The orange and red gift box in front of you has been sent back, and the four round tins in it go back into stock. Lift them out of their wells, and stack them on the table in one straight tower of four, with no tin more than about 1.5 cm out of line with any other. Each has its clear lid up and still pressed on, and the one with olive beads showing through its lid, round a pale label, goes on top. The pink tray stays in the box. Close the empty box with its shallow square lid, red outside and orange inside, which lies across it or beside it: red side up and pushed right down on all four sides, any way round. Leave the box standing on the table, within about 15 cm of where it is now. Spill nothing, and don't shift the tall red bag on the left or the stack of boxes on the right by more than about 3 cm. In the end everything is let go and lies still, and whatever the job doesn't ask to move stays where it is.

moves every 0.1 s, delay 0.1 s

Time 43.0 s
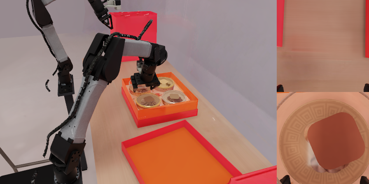C533 R503634451486593535596504529082 L462576524543589513532498405093

R502497495
R502495496
R501494496
R501493496
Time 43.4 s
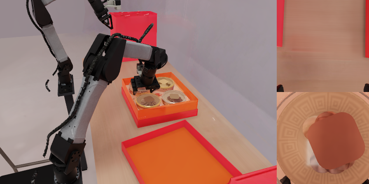C533 R503636450486592536596504529082 L462576524543589513532498405093

R501492496
R501492496
R501492496
R501492496
R501492496
R501492496
R501492496
R501492496
R501492496
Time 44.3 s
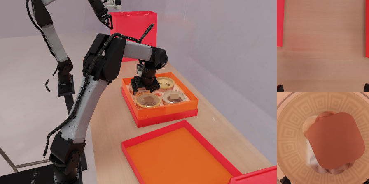C533 R503636450486592536596503529082 L462576524543589513532498405093

R501492497
R501492497
R501493497
R501494497
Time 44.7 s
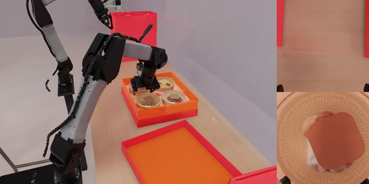C533 R504635450487592536596502529082 L462576524543589513532498405093

R500496498
R500497498
R500498499
R500498499
